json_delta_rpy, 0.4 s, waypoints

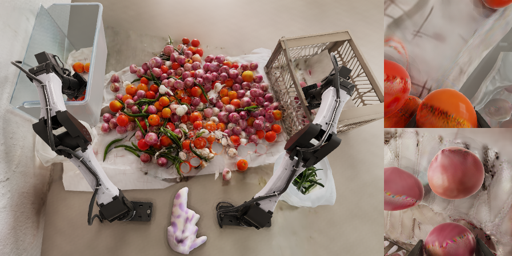R 504 -505 49, 34 1 -94, -88 -35 -32, 48. L 498 476 62, 36 -9 -93, 68 -66 33, 46. Camera 53 -13 837, 34 0 -94, 4 -100 1

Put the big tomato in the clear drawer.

{"right": {"grip": 0.69}, "left": {"position": {"x": -0.2, "y": 0.2, "z": 0.5}, "grip": 0.68}}
